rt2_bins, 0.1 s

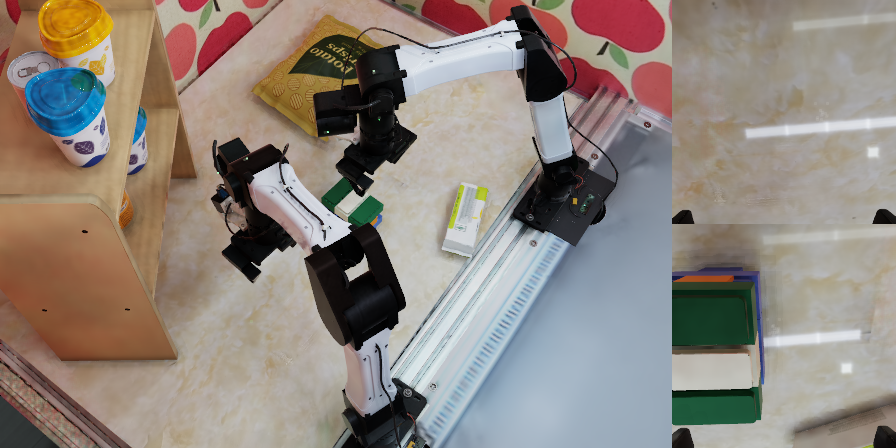R 253 -51 126, -4 -2 -100, -8 -100 3, 92. L 299 193 118, -1 1 -100, -10 -99 0, 92. Camera -135 607 1170, 31 -43 -85, -80 -59 1

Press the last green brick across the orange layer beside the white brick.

0 128 128 129 129 127 128 0 128 128 128 128 128 128 0
